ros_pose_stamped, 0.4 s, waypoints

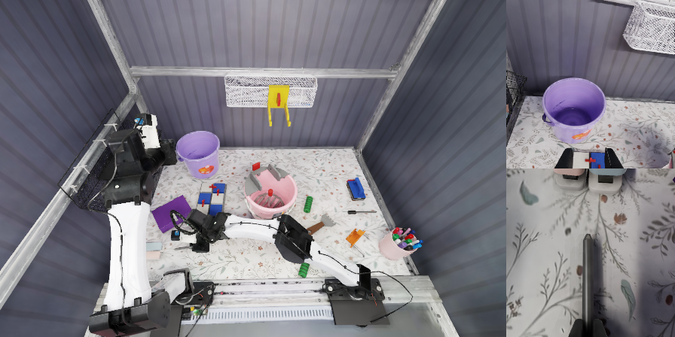R 167 307 25, -7 59 -80, 99 11 0, 8. L 341 322 434, 94 -8 -32, -4 -99 15, 24. Camera -141 71 878, 64 -2 -76, -2 -100 1
right_pose: {position: {x: 0.1673, y: 0.3074, z: 0.0254}, orientation: {x: -0.633, y: -0.707, z: -0.210, w: 0.235}}
right_gripper: {position: 0.0076}
left_pose: {position: {x: 0.3414, y: 0.3216, z: 0.4336}, orientation: {x: 0.812, y: 0.029, z: 0.578, w: 0.072}}
left_gripper: {position: 0.0241}

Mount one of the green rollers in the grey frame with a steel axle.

right_pose: {position: {x: 0.1722, y: 0.2904, z: 0.1165}, orientation: {x: -0.638, y: -0.666, z: -0.254, w: 0.291}}
right_gripper: {position: 0.0000}
left_pose: {position: {x: 0.3414, y: 0.3216, z: 0.4336}, orientation: {x: 0.812, y: 0.029, z: 0.579, w: 0.072}}
left_gripper: {position: 0.0243}
